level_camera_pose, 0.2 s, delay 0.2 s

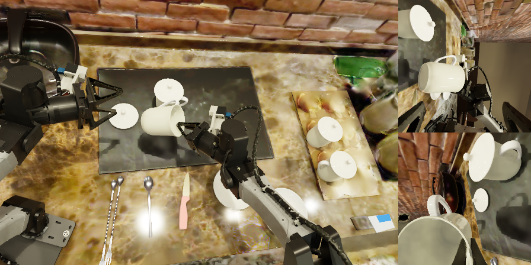R 87 690 334, -69 39 61, 41 91 -11, 8. L -88 588 333, 90 21 38, 20 -98 6, 93. Camera 862, 18 89 41, 98 -20 0
R522672334431539561541591489008 L478647333590521538520402506093

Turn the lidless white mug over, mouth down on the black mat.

R524660334432517571517598492000 L486642333591495541492400506093
